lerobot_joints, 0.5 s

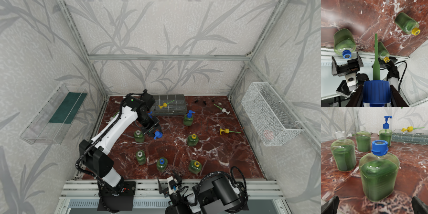R joints 109 122 33 51 83 38, 59 33 54, 90 42 -9, 42 -91 0, 92. L joints -30 92 96 -85 34 -62, 217 72 252, -18 -53 -83, 54 -76 37, 32. Camera -115 56 886, 64 1 -77, 1 -100 -1
{"right_j1.pos": 108.9, "right_j2.pos": 121.9, "right_j3.pos": 33.3, "right_j4.pos": 51.0, "right_j5.pos": 82.6, "right_j6.pos": 38.0, "right_grip.pos": 99, "left_j1.pos": -30.4, "left_j2.pos": 92.4, "left_j3.pos": 95.6, "left_j4.pos": -84.7, "left_j5.pos": 33.5, "left_j6.pos": -62.1, "left_grip.pos": 34}

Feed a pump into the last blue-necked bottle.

{"right_j1.pos": 108.9, "right_j2.pos": 121.9, "right_j3.pos": 33.3, "right_j4.pos": 51.0, "right_j5.pos": 82.6, "right_j6.pos": 38.0, "right_grip.pos": 99, "left_j1.pos": -40.1, "left_j2.pos": 88.8, "left_j3.pos": 94.6, "left_j4.pos": -90.8, "left_j5.pos": 34.2, "left_j6.pos": -87.4, "left_grip.pos": 0}
